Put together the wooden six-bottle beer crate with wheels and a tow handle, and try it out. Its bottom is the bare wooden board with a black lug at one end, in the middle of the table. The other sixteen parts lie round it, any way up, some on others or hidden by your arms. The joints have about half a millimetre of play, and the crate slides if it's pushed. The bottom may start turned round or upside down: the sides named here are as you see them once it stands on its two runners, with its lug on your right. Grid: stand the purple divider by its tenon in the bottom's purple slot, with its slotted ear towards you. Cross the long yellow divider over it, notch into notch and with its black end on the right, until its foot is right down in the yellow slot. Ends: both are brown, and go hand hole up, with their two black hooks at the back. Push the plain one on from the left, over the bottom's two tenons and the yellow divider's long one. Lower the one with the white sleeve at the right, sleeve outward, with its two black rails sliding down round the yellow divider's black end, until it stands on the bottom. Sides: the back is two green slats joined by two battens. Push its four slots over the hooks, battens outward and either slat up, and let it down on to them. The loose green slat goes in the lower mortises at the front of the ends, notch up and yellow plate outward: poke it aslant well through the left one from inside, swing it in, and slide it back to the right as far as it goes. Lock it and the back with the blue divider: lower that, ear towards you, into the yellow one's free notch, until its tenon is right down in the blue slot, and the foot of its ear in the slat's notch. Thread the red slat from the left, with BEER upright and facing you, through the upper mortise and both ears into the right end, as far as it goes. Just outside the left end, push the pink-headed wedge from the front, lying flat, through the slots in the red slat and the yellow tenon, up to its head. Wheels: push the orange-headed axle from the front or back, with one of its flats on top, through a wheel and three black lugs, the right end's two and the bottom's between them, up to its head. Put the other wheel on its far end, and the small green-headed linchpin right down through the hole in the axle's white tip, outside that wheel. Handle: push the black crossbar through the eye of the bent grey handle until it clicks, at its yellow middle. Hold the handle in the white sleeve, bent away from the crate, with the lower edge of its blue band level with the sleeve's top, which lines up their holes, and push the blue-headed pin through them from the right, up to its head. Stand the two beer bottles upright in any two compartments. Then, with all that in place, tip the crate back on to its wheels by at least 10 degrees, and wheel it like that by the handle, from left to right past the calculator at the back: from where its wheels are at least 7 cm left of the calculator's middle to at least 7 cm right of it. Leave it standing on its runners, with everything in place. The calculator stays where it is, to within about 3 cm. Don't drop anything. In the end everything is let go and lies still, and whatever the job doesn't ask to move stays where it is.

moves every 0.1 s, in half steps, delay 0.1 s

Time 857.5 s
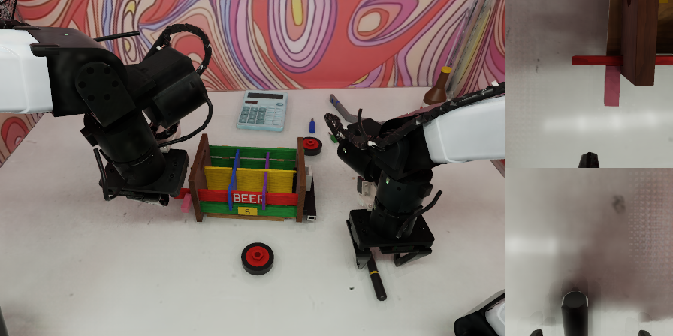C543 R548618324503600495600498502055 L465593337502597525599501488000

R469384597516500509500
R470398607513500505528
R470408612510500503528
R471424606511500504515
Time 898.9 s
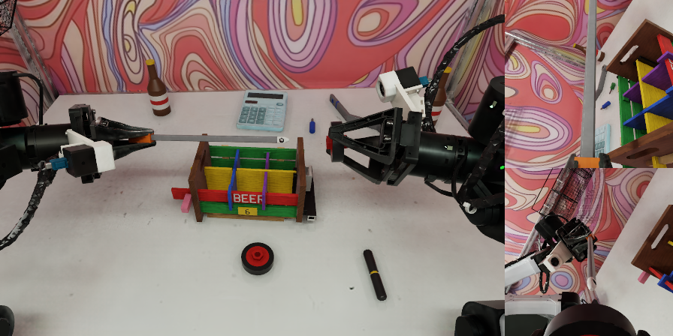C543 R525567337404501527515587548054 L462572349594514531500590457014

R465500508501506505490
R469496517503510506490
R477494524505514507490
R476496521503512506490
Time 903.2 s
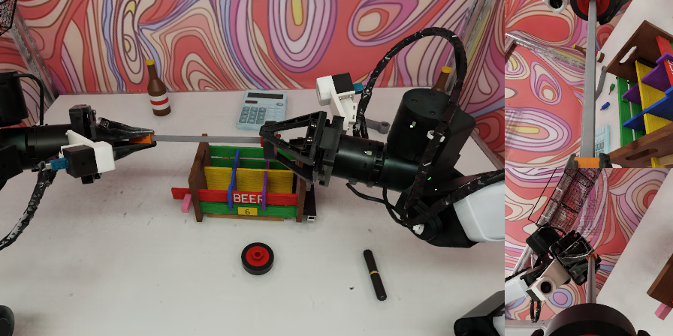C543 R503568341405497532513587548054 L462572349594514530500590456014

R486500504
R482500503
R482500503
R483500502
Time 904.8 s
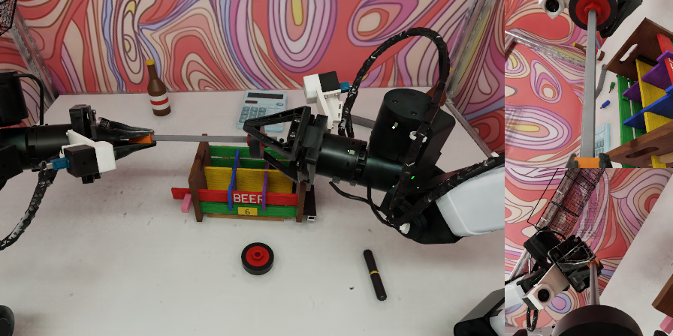C543 R498568343406495533513586549073 L462572349594515531500590456014

R501504498
R522506494497502498500
R545508489
R565510480
R573520473
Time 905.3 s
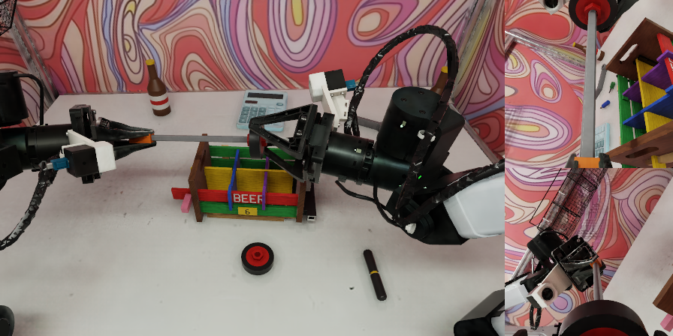C543 R502566342406494534513586550073 L462572349594515531500590456014

R576530468495498493500 L506472494498498499490
R580536466494498490500 L508444491495496497490
R554534471494496490500 L507444492498494496490
R532550489500498479500 L519436483493482492490
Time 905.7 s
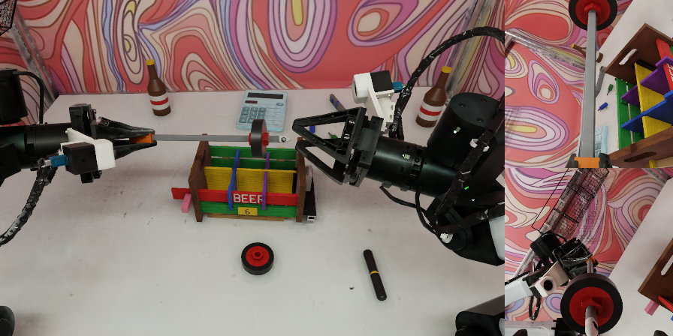C543 R515566340408494538515584551073 L463570348594515530501589455014

R521566508507502467500 L533446471480472486490
R528576523514508460460 L542458460473464482490
R533572531522512455460 L535472467470456480490
R535566527525508452472 L525492485467452481490
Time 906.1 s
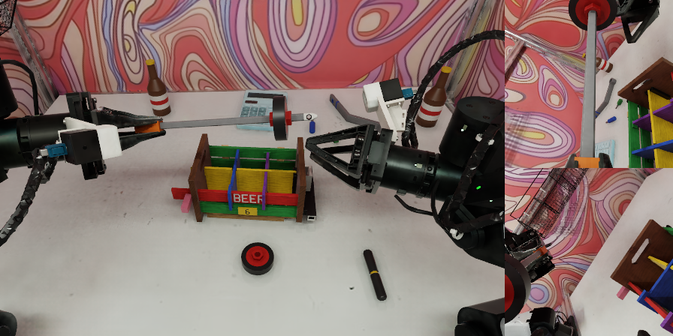C543 R520573341408504539527580554044 L470561339593511535508587452014

R537566524526506451492 L519504495465448480490
R539568516526502448500 L513506501469448482490
R541570510524500447500 L509504501473448482490
R541570501524496447500 L504500505476448481490
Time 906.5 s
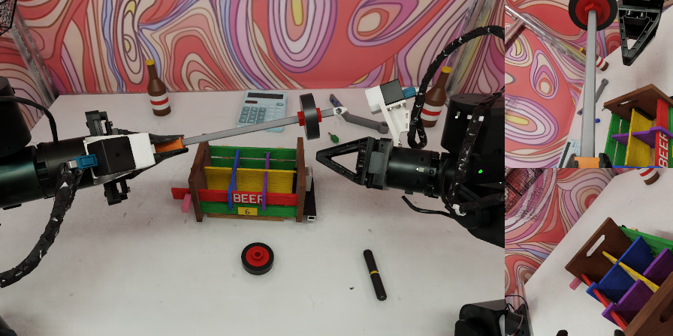C543 R525580345412519544545564562026 L478562331589512544520578440014

R544570496521494448500 L504498505479448481490
R545568487520488447500 L504498505480446479490
R544564480519486448500 L504496505481446477490
R543560470518480450500 L505496503480444475490
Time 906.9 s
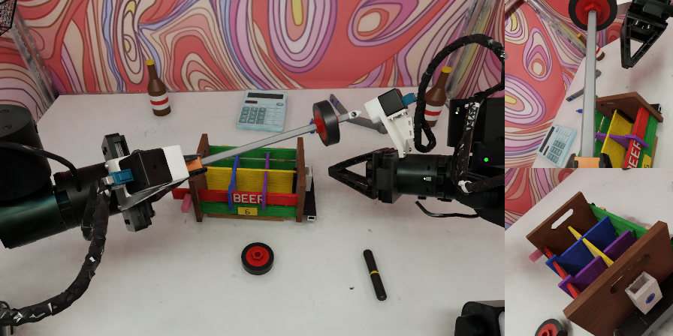C543 R531588346418534545557543570026 L484566325583516554530569434014

R541558461517476452500 L505492503482442471490
R539552453513472454500 L511492497480440467490
R534546446513470457500 L513486494478436462490
R531540439511466460500 L517482491479434457490
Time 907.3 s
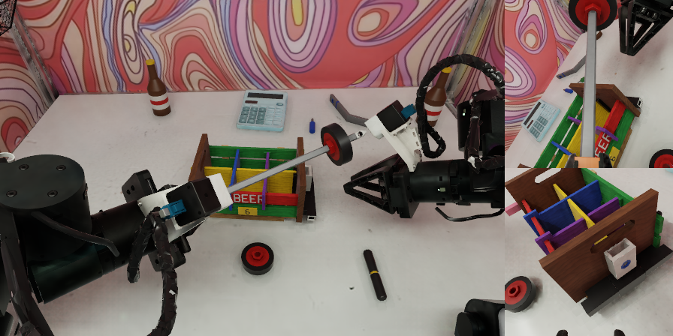C543 R538594343423548542557522579026 L490574319572523565541562433014

R528536433509464464500 L520472489477432452490
R524526426509460468500 L518470489479436448490
R520520422507458472500 L516476488480440451490
R514514425503462479500 L509486489480446458490
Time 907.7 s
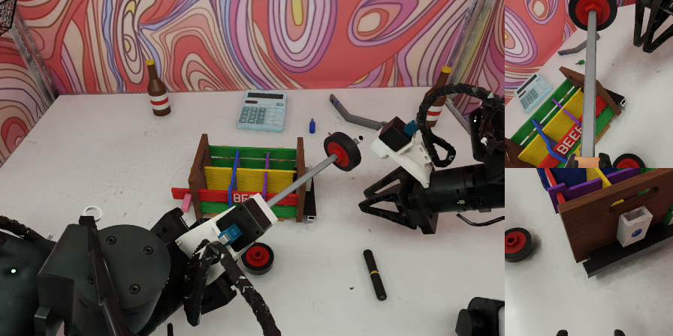C543 R543597336427558536547505588026 L498577313559525577560550438014

R506510430500466484500 L506494490483450465490
R501508443495476493500 L504500489485454470490
R499508458493484496500 L502506489489458475490
R499506469491492499500 L500510488491462479490
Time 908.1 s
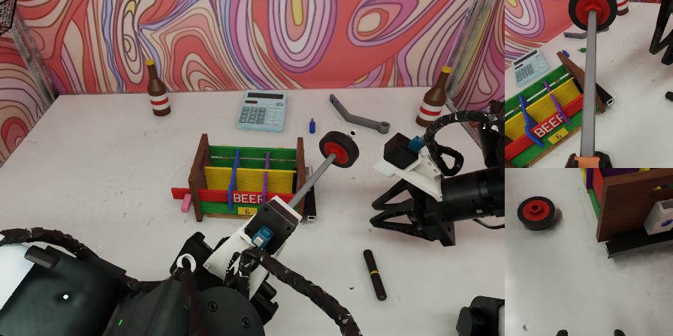C543 R544598330427563528534497594026 L503579308547528584576534445014

R498504476492496502500 L497510489494464483490
R499504478492498502500 L498510487496466484490
R498502480491498504500 L500508488496466484490
R497502482491498504500 L498510487497468485490
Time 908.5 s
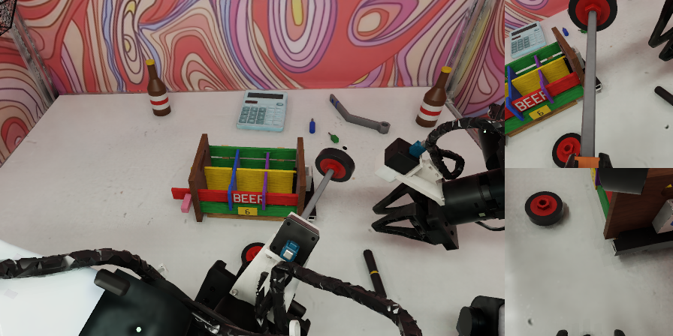C543 R545598329427563526531496595026 L507585304538535586585524453014

R496502486492500502500 L501512487499468486490
R498500492 L502514485498472487490
L503518483499474490490
L499516486499476490490
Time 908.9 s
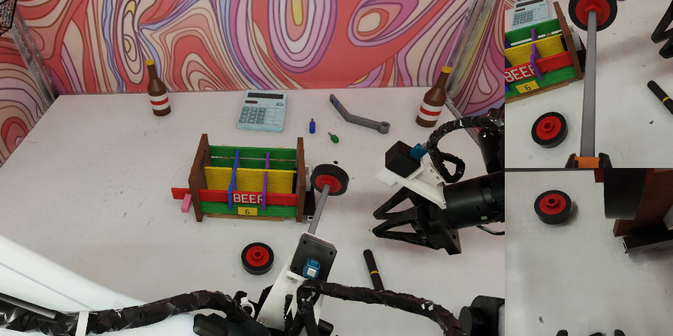C543 R544599327427564523530500595026 L512590300528539588592514464014

L500514488500480493490
L496512491502482497490
L498508492504486498490
L500508493503488499490
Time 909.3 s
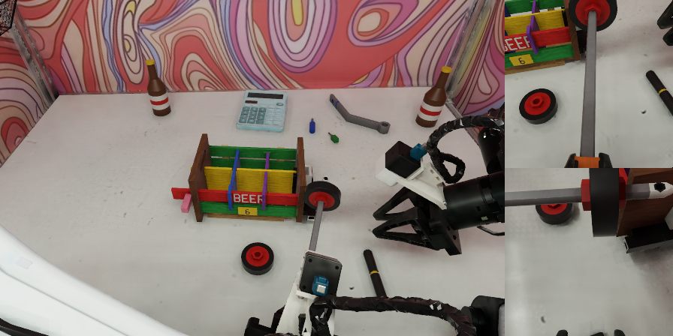C543 R544599326427564523530500595026 L514595297521543588596507474014

L500510493504490500490
L501510494504490500490
L502512492505490503490
L501512494505492503490
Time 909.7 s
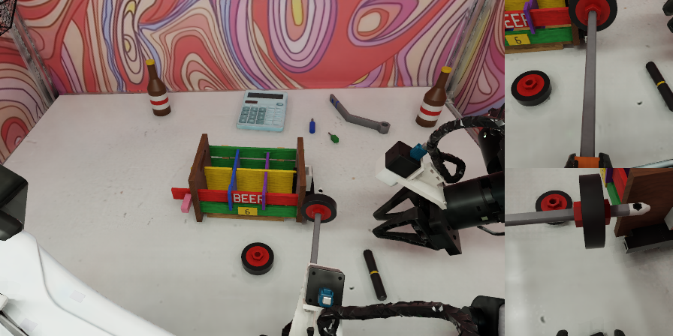C543 R544599326427564523530500595026 L516599294517546587598502480014

L501512494505492503490
L499512495507494504490
L500512496507494504490
L500514496506494506490
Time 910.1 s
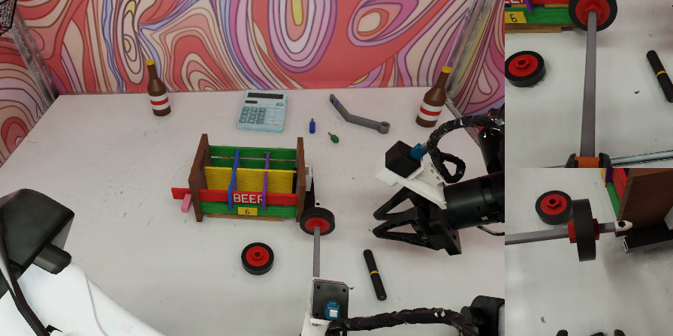C543 R544599326427564523531500595026 L518603292514549586599498485014

L499514497506494506490
L498514499508496507490
L497516498509496508490
L496516500509498508490
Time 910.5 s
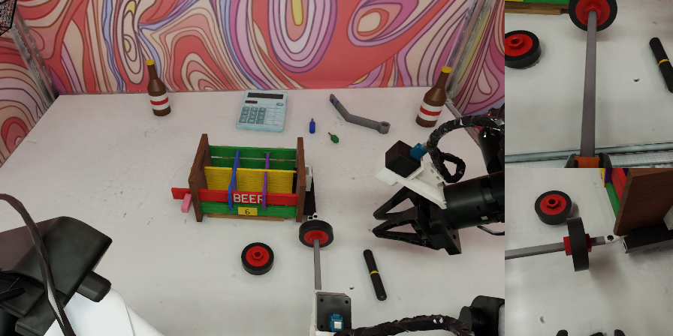C543 R544599327427564524531500595026 L519608291511552585599496490014

L496518500509498508490
L494508503511500509490
L495506504512502507490
L494504506512502507490
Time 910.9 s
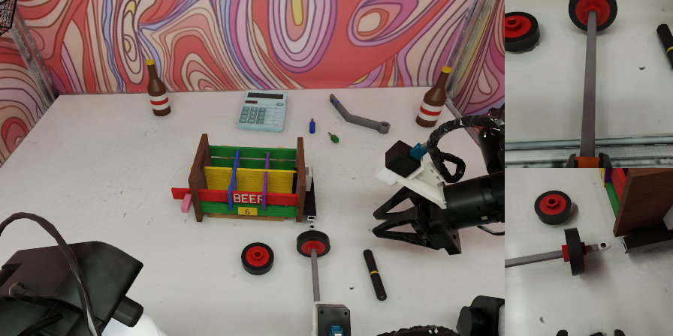C543 R544599327427564524531500595026 L520612290509553584600495493014

L494506506512504507490
L494504506511504509490
L494504510513504510490
L493506517513504510490
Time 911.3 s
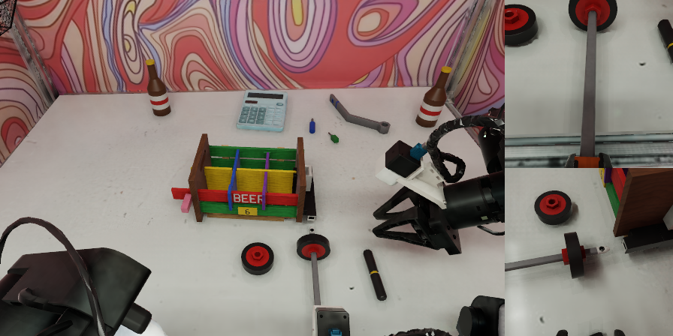C543 R544599327427564524531500595026 L520613289509554584600494493014

L492508521513504510490
L491508520514504513490
L491506516514504513490
L491504516511504513490
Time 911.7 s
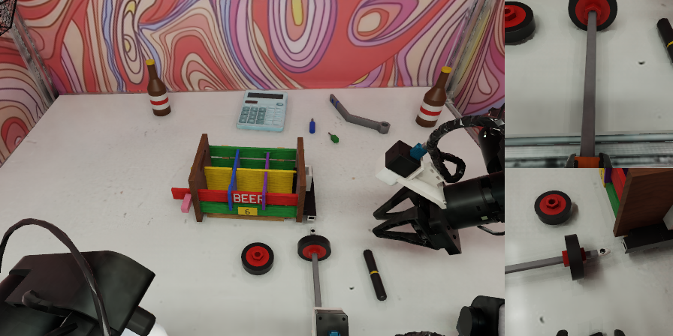C543 R544599327427564524531500595026 L520614289510553584600493493014

L491504516511504513490
L489504515511504513490
L489504515511502513490
L489502515511502513490
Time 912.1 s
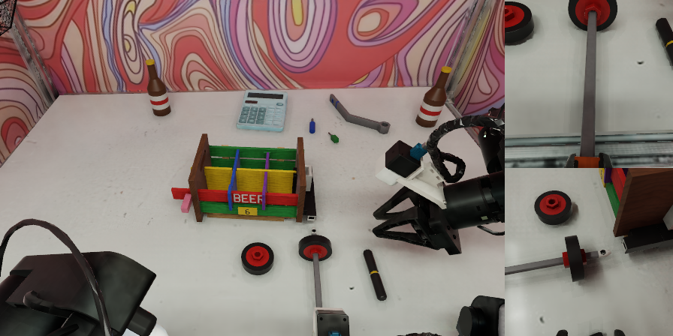C543 R544599327427564524531500595026 L520615290510552585599493492014

L490500513510502511490
L492496509505500507490
L494494506
L498494503
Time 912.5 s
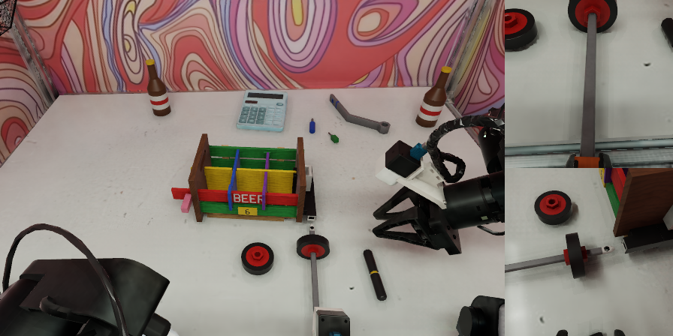C543 R544599327427564524531500595026 L519616291508550586600498492014

L500494500
L500494500
L501494498
L503496499
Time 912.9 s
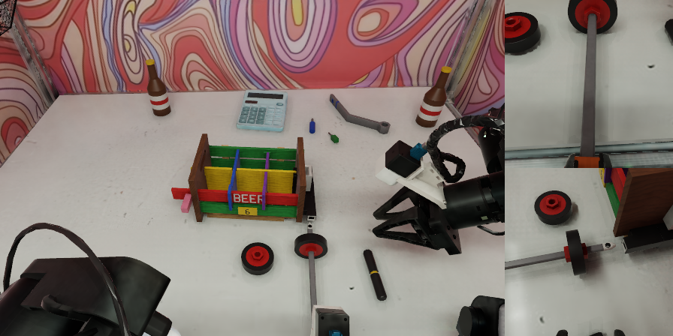C543 R544599327427564524531500595026 L519615291507550586600500492014

L503496499
L503496499
L503496499
L503496499
L503496499
L503496499
R493492508500508500513 L503496499
R489484515498514499513 L503496499
